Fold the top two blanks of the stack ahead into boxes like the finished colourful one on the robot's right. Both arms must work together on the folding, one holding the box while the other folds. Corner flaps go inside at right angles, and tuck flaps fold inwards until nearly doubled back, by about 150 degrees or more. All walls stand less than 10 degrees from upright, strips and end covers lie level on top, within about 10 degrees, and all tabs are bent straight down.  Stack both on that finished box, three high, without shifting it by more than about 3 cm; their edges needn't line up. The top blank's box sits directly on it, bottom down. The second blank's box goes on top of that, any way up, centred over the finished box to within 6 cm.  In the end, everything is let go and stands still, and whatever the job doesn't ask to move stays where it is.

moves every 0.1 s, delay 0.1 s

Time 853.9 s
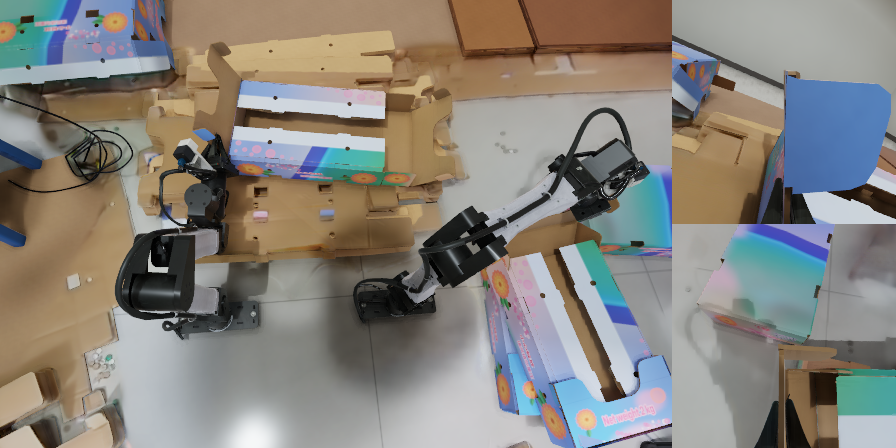C569 R651695335568572510522493403003 L435698380499484599591459494003

R503496488509500501498
R503497487510499502498
R503500488510499503498
R504501489511499503498
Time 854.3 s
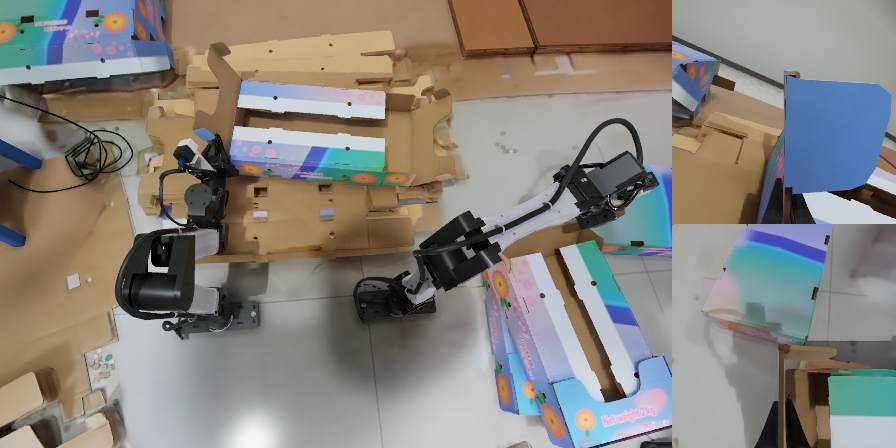C569 R652693331568571517522502402003 L435698380499484599591459494003

R504502489511499503498
R504502489511499504498
R503503489510499504498
R503503489510498504498
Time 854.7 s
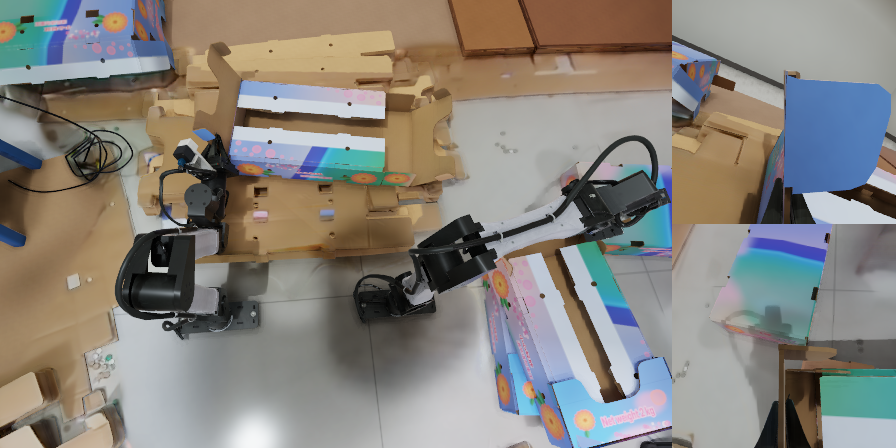C569 R653691326566571525521514403003 L435698380499484599591459494003

R503503489511498504498
R503503489511498504498
R503504490511499503498
R503504490511499503498
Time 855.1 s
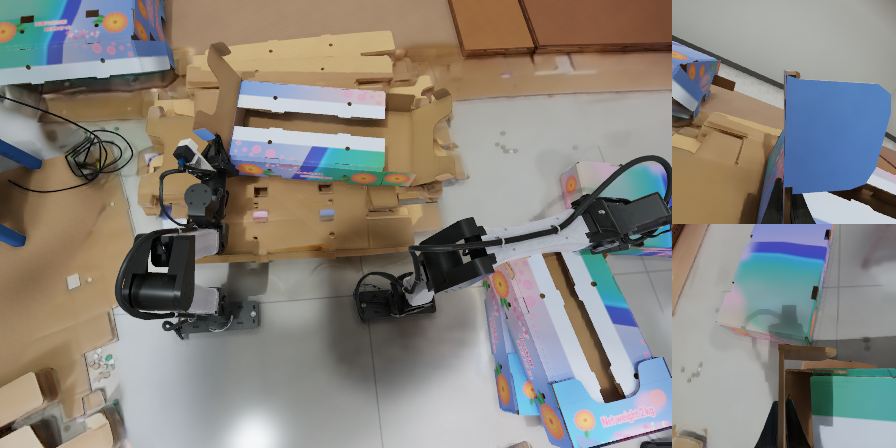C569 R654691321564569533521526406003 L435698380499484599591459494003

R503505489511499504498
R504506489512498504498
R504506490512498504498
R503508491512498505498
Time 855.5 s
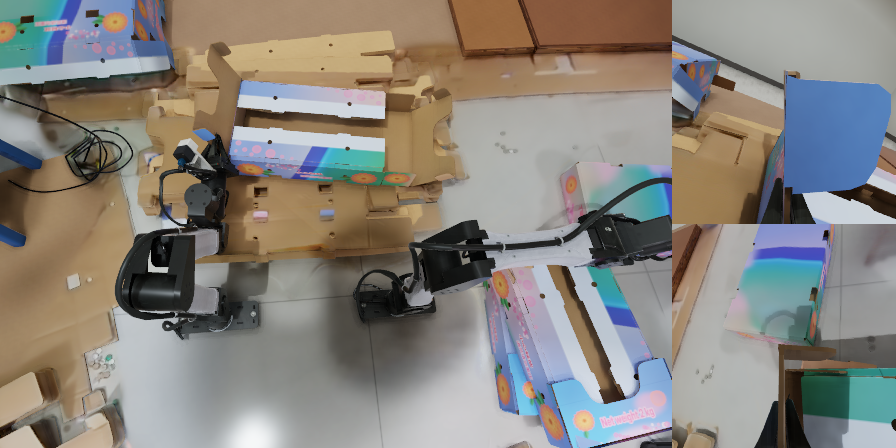C569 R655690315564566540520536409003 L435698380499484599591459494003

R504509492512498505498
R504511492513498506498
R504513494514497506498
R505515494514497507498
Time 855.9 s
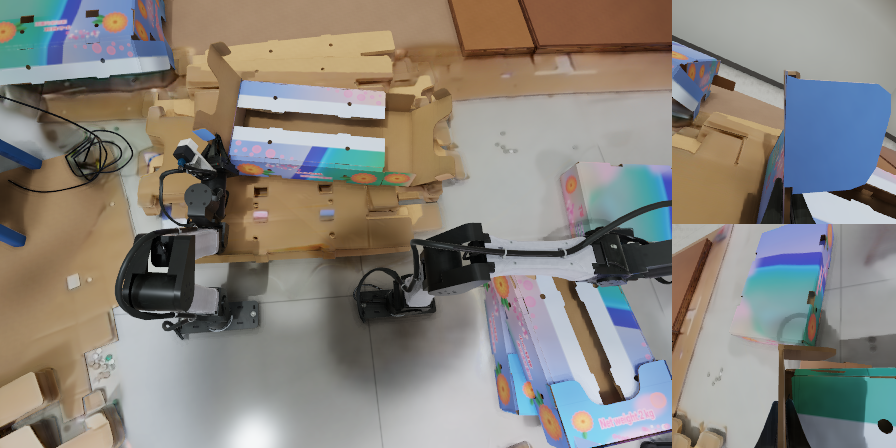C569 R656689310564562546519545413003 L435698380499484599591459494003

R504515500512497507498
R504514501511497507498
R503513501511497506498
R504513500512497506498
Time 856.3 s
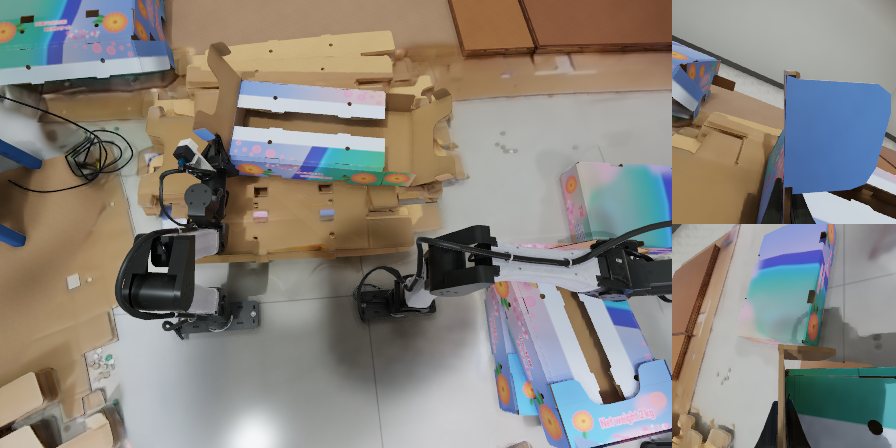C569 R657691306562559551519552416003 L435698380499484599591459494003

R504513499512497506498
R504513500512497506498
R504512500512497506498
R503512502510497506498
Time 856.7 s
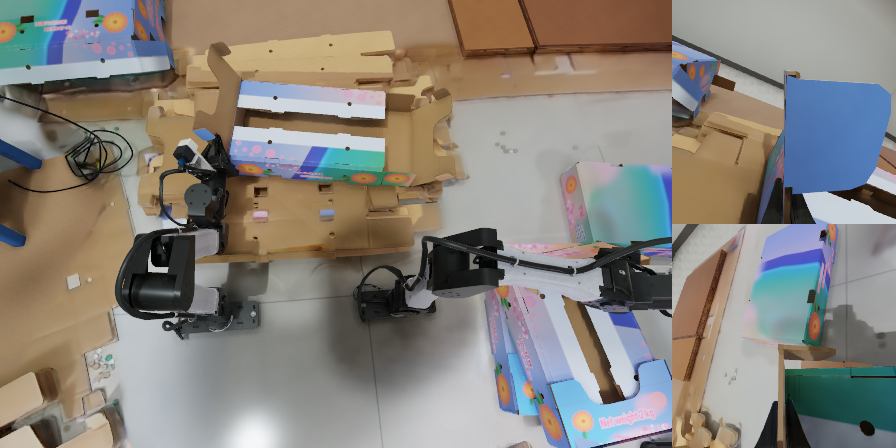C569 R657692303562556555518558420003 L435698380499484599591459494003

R503511504509498505498
R503510506507498505498
R502509507506498505498
R502509507506498505498
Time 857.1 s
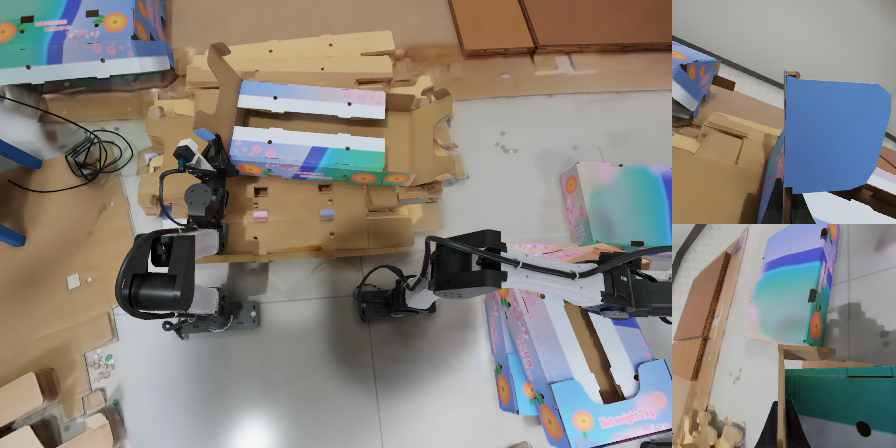C569 R658692302561555557518561422003 L435698380499484599591459494003

R503509507506498505498
R503509507506498505498
R502508506505498504498
R501505504503499502498
